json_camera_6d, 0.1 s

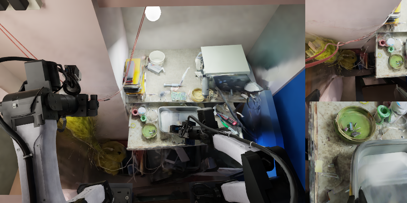R 105 146 812, -69 11 72, 11 -96 26, 4. L -232 12 579, 4 1 100, 100 0 -4, 92. Camera 784, -2 -47 -88
{"right": {"position": [0.105, 0.146, 0.812], "rotation": [-0.718, -0.254, -0.648, 0.108, -0.960, 0.257], "gripper": 0.004}, "left": {"position": [-0.232, 0.012, 0.579], "rotation": [-0.003, -1.000, 0.008, 0.999, -0.003, -0.041], "gripper": 0.092}}

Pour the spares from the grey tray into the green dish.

{"right": {"position": [0.106, 0.146, 0.813], "rotation": [-0.724, -0.265, -0.636, 0.117, -0.957, 0.266], "gripper": 0.028}, "left": {"position": [-0.232, 0.011, 0.578], "rotation": [-0.003, -1.000, 0.007, 0.999, -0.003, -0.041], "gripper": 0.092}}
